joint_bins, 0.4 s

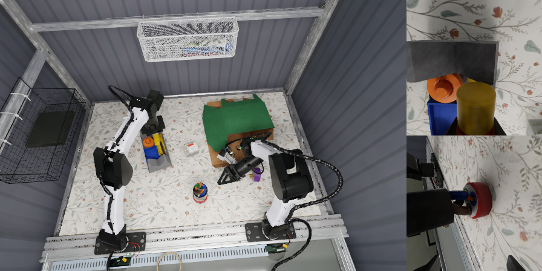R joints 10 103 55 -65 -57 -33, 198 -128 75, -35 79 -50, 31 -41 -86, 61. L joints -20 130 126 -79 -6 -35, 447 164 114, 15 7 -99, 27 -96 -3, 28. Camera -87 -37 962, 51 -2 -86, -7 -100 -1

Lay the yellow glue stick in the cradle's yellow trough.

128 128 128 128 128 128 164 126 117 109 139 128 124 67
